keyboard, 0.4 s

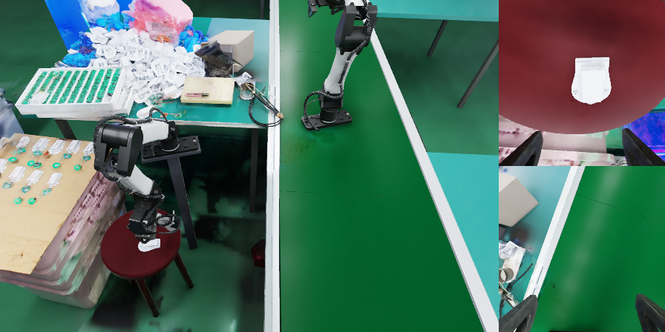R 288 556 1281, -15 88 46, 96 1 28, 94. L -366 1074 612, -29 96 -4, 13 0 -99, 75. Camera 867, 1 75 66, 100 -2 0

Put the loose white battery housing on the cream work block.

L> x1
